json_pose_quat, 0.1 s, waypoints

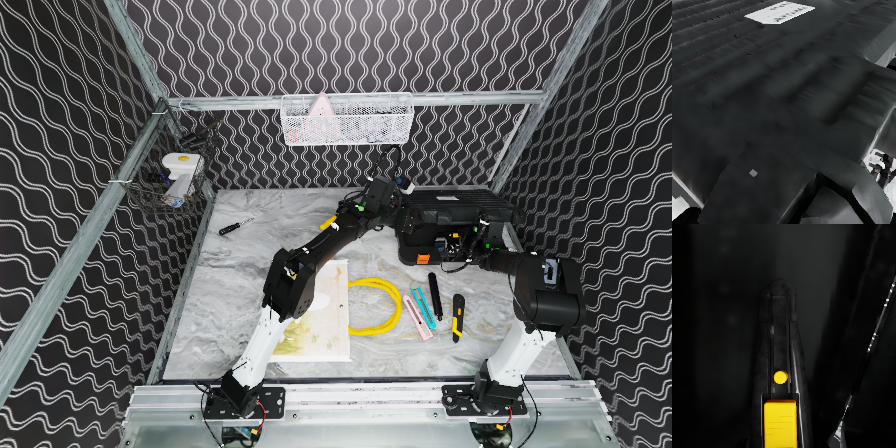R 479 -361 55, 78 -1 -62, 62 14 77, 29. L 457 -161 180, 33 -76 -55, -68 -60 42, 79. Camera -121 56 902, 61 1 -79, -1 -100 -2
{"right": {"position": [0.479, -0.361, 0.055], "rotation": [0.330, 0.591, 0.680, 0.281], "gripper": 0.029}, "left": {"position": [0.457, -0.161, 0.180], "rotation": [0.354, 0.838, -0.275, 0.313], "gripper": 0.079}}

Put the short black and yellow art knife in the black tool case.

{"right": {"position": [0.474, -0.359, 0.047], "rotation": [0.324, 0.594, 0.682, 0.277], "gripper": 0.015}, "left": {"position": [0.455, -0.162, 0.182], "rotation": [0.354, 0.835, -0.281, 0.314], "gripper": 0.057}}
